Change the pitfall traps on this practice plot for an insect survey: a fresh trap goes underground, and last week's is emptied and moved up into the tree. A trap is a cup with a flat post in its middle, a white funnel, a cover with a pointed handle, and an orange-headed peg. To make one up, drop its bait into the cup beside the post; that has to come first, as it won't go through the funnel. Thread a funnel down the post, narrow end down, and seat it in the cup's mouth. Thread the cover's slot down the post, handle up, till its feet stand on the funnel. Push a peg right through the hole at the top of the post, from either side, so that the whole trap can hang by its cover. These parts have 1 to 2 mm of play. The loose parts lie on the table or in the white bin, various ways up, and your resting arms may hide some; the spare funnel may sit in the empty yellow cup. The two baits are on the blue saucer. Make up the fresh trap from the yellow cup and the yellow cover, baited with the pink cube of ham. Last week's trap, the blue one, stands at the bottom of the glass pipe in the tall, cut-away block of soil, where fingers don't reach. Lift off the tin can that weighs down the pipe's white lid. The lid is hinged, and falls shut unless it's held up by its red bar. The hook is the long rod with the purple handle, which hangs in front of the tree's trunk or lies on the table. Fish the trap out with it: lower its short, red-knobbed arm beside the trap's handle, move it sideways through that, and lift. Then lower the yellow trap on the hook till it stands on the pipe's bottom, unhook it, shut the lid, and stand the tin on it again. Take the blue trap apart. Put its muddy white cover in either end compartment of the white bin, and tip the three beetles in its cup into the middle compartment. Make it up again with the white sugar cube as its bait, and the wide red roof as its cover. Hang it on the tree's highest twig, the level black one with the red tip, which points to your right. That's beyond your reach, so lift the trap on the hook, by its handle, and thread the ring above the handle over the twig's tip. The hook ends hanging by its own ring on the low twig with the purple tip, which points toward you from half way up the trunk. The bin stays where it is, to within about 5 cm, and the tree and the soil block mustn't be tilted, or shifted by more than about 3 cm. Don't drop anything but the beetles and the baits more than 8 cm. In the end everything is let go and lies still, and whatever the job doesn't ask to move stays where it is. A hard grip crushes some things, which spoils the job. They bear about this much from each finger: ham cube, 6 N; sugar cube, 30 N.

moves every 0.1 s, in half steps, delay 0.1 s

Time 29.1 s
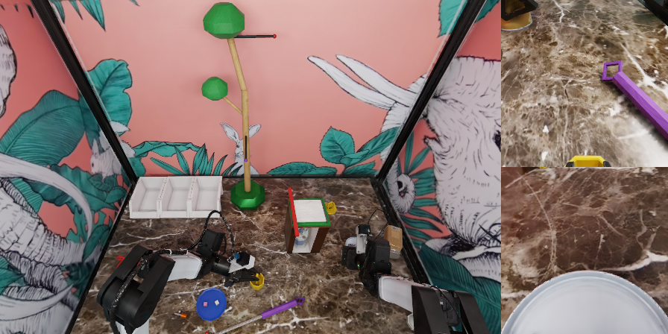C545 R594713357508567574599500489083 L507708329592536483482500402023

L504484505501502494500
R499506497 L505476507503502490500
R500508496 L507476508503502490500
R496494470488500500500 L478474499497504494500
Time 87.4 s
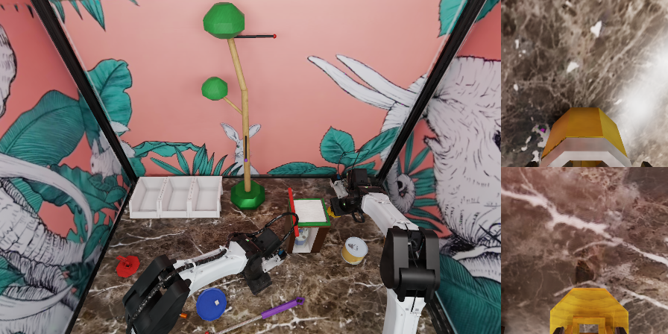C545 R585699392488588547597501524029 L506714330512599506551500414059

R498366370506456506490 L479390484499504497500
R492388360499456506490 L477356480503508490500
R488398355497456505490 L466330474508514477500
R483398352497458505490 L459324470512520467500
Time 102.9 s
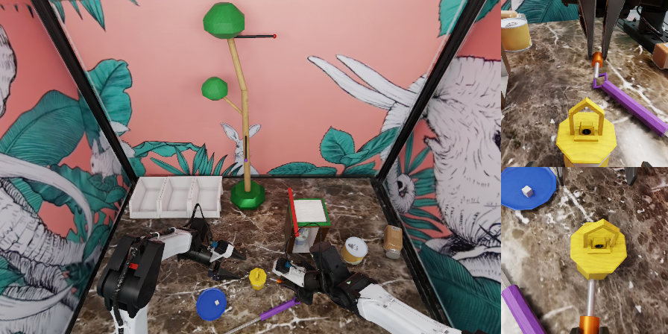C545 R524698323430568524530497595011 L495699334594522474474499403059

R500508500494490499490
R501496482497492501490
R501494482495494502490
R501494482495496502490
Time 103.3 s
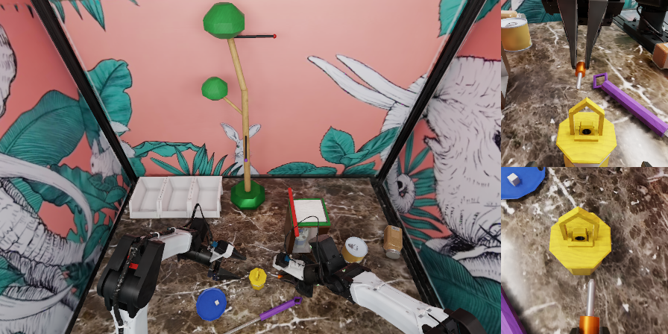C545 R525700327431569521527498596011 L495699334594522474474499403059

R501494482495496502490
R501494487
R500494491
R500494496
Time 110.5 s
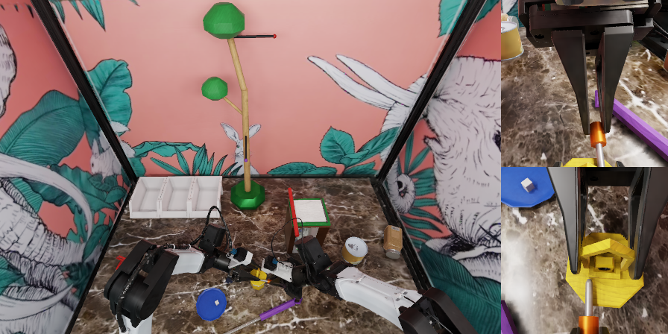C545 R517705325430570513521502598011 L509702330594522474473501404029

R496490516504504500490
R496492511
R496492507
R496492507
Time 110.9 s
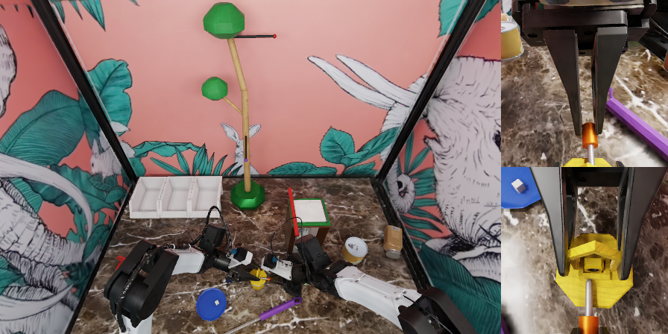C545 R517705327430570515523501597011 L509702330594522474473501404029

R495492504
R495492504
R495492504
R495494504
R496494502
R496494502
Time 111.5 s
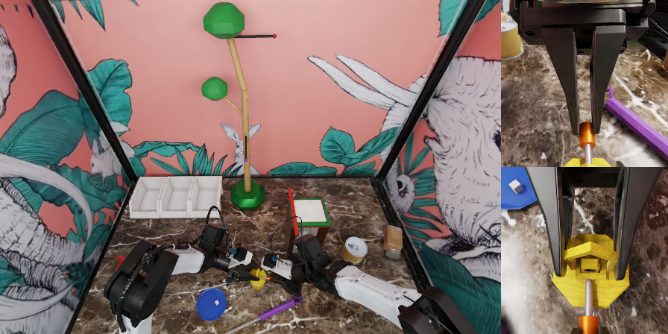C545 R517704327431570516523501597011 L509702330594522474473501404029

R496496502
R496496502
R497496501
R497496501
R497496501
R497496501
R497496501
R497496501
R497496501
R495494502
R493494505
R487494506
R483494509
R480494507
R478494506 L505502496
R474492509503500506490 L506502494
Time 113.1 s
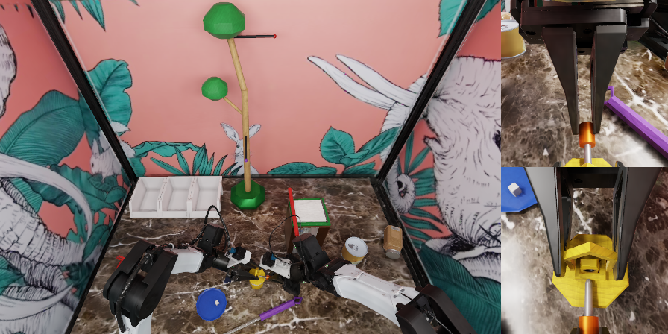C545 R516704328431570516523501597011 L508702331594522474474500403029

R469492510507500508490 L508502493
R472492509507500508490 L509502492
R466488511509498512490 L509502492
R464486512511496518490 L513502489
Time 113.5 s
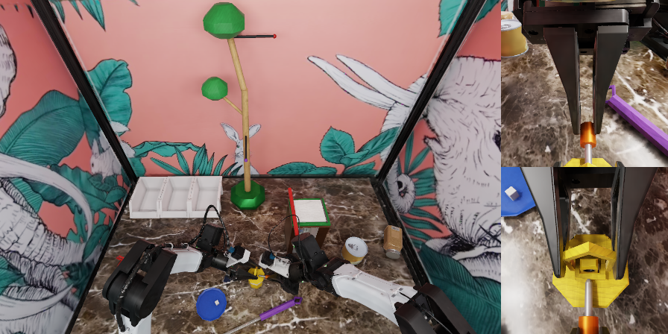C545 R515704329431570516525502597011 L508702331594522475475500403029

R462486511512496519490 L513502489
R464490507511494518490 L514500487502506501490
R465496501511494518490 L516502484502506501490
R466496499509494517490 L519500483502508501490
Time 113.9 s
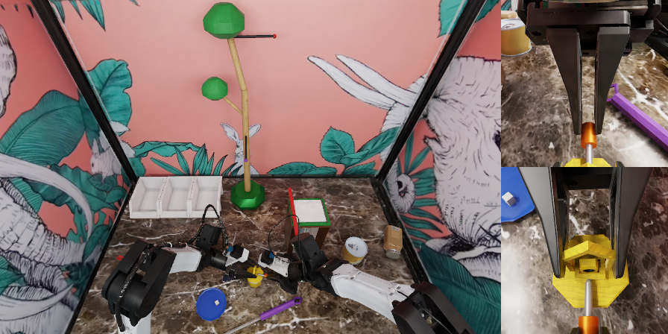C545 R514704329430569517526502597011 L507702332595522476476500403029

R468496500510494515490 L522500482503508499490
R469494498508492514490 L522500482503508499490
R470494497507492511490 L523500481503508499490
R471494498507492511490 L523500481502508501490
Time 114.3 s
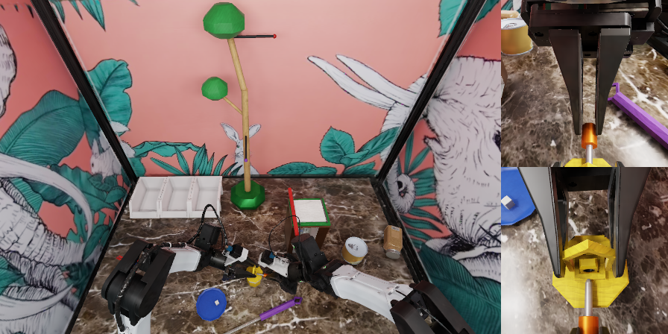C545 R514705330428568518526502596011 L506702333595522477476500403029

R471494498507492511490 L524502479502508501490
R471494498507492511490 L524500479502508501490
R471494498507492511490 L524500479502508501490
R471494498507492511490 L524502479502508501490
R471494498507492511490 L524500479502508501490
R471494498507492511490 L524500479502508501490
R471494498507492511490 L524500479502508501490
R471494498507492511490 L524500479502508501490
R471494498507492511490 L524500479502508501490
R484494491506492506490 L524502479502508501490
R499494486503492502490 L524500479502508501490
R512490484504492498490 L524500479502508501490
R521488480501492494490 L524500479502508501490
R521488480500492496490 L521500480502508501490
R524486482500494496490 L518502485502506501490
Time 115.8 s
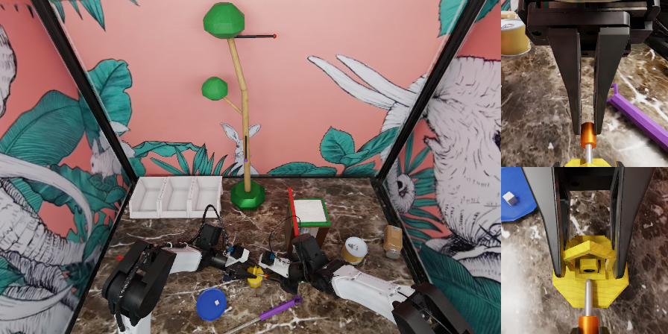C545 R514704329428568518524500597011 L507702331594522475475500403029

R530496480495498493490 L511502493
R533502478493498492490 L509500496
R537514475488500489490 L506502497
R541522473486502488490
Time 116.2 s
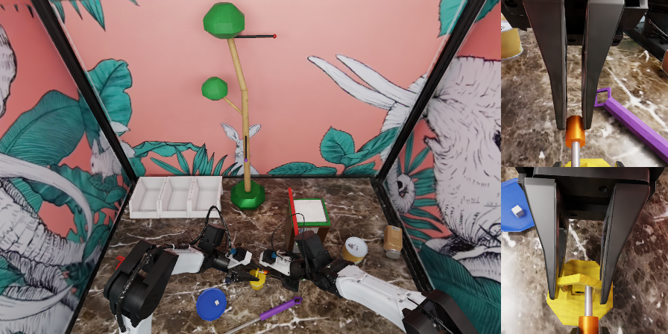C545 R514699330426565519521496598011 L509702330594522473473500404029

R543522474486502488490
R545518473488504489490
R541520473488504489490
R535524471486502488490
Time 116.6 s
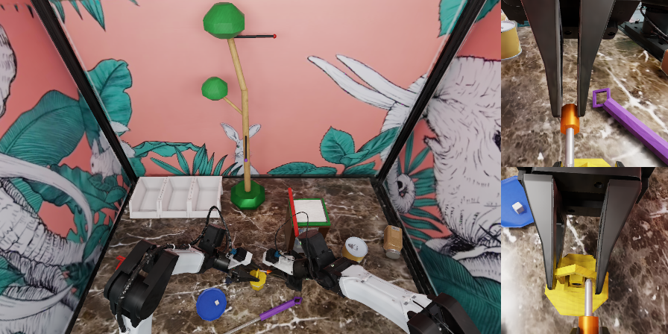C545 R516698330426565519522496598011 L509702329594522473472500404029

R530534467485502487490
R530538467483502486490
R530538467483502486490
R532538468483502486490
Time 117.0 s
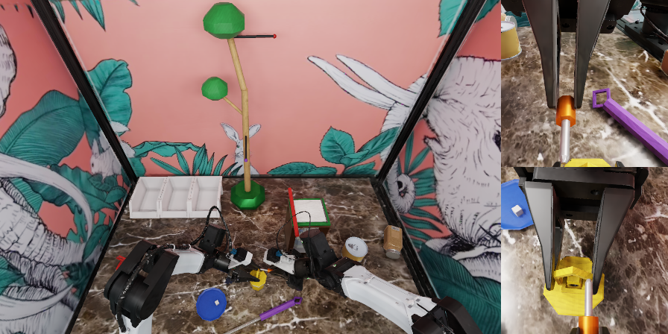C545 R517696330426564520522494597011 L509702329594522473472500404029

R528536470484502488490
R524532474485502489490
R516524479489502491490
R510514490494500494490
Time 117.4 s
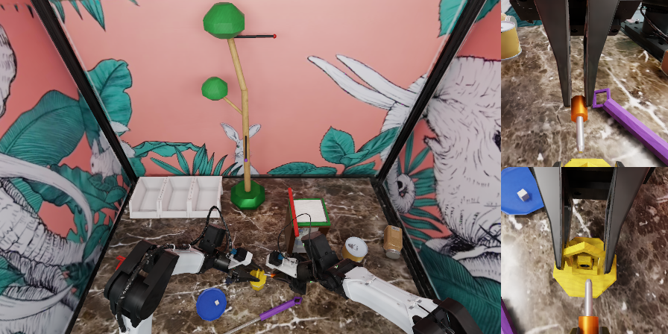C545 R520699327428568517522499598011 L509702329594522473472500404029

R505506496
hold
hold
hold
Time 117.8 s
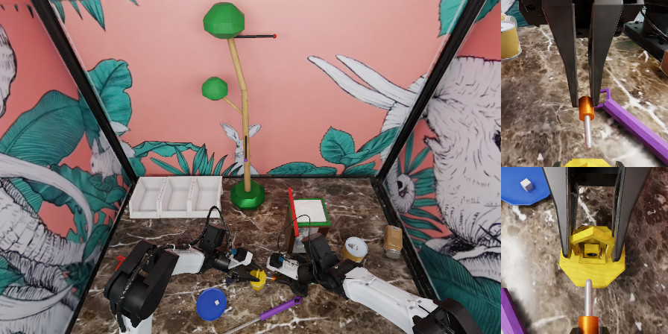C545 R521701326430570515522501598011 L509702329594522473472500404029

hold
R492500507
R485502510502502501490
R483502509
R481502512
R475506511
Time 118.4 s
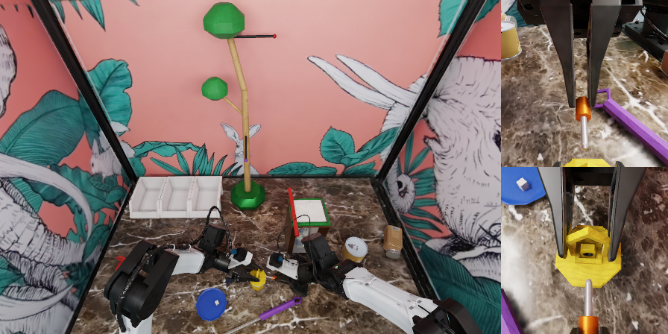C545 R520701326430570517523499597011 L509702329594522473472500404029

R477506512
R477504512
R479500513
R477498512
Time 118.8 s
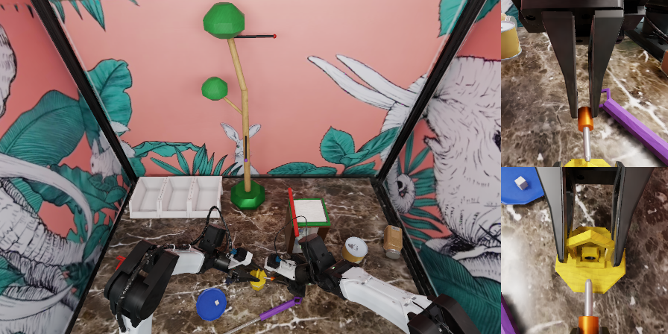C545 R519702326431570516523500597011 L509702329594522473472500404029

R477500512
R480500511
R483498513
R484496512
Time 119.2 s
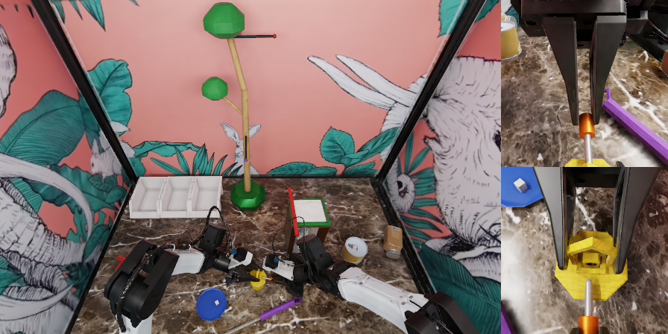C545 R518703326431570516523500597011 L509702329594522473472500404029

R484496512
R485496510
R485496510
R487496511
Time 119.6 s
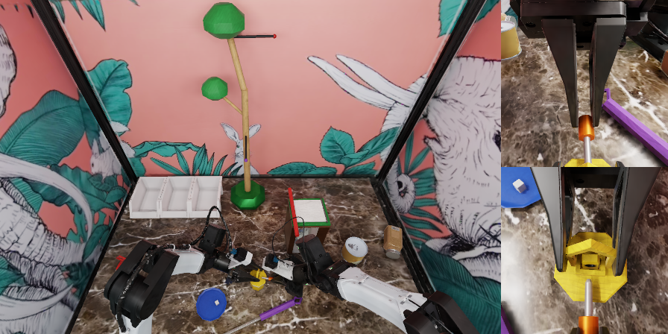C545 R517703327431570516523500597011 L509702329594522473472500404029

R490492510
R495494509
R498496503
hold
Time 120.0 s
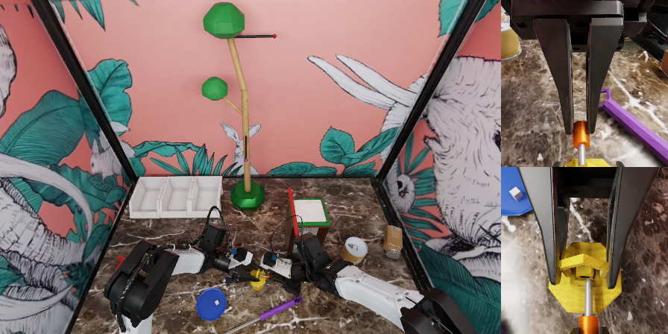C545 R516703328430569517523500597011 L509702329594522473472500404029

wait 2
R499504497
R498504495
R497506494
R496506491
R493508492
R489508491
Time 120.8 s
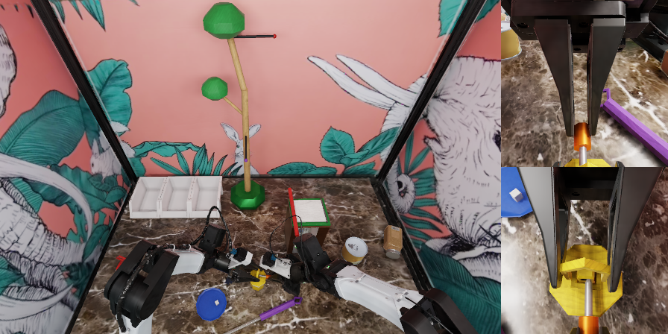C545 R516703328430569517524500597011 L509702329594522473472500404029

R484506491
R480504491
R482502492
R491498495
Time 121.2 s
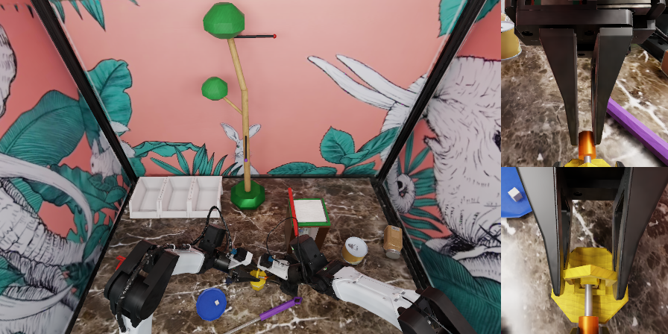C545 R514704327431570518524499597011 L509702329594522473472500404029

R495500493
R495500493
R497500494
R497500494
R497500494
R497500494
R497500494
R497500494
R497500494 L500500504
R497500494 L500500504
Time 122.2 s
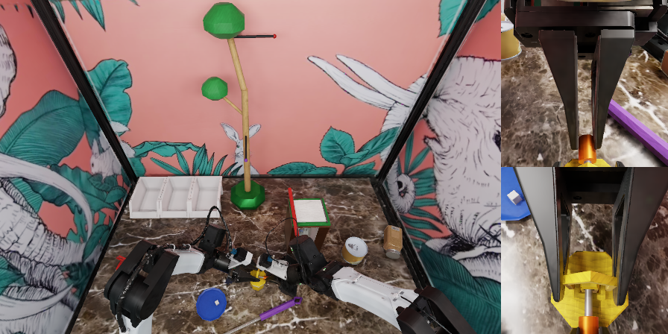C545 R514704328431570518525499597011 L509702329594522473472500404029

R498500495
R498498495
R496496495498496503490
R492494498498496503490
R488490500500496509490
R484488505502496513490
R481488505502496513490 L500500504
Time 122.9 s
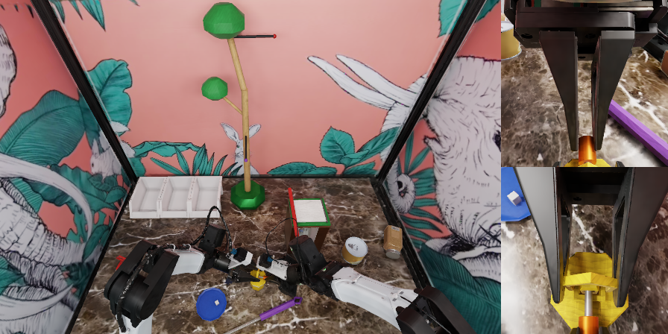C545 R513704328430569518524499597011 L509702329594522473472500404029

R481486505503498515490
R480486507503498515490 L500502504
R481488505503498515490
R482492504502496513490
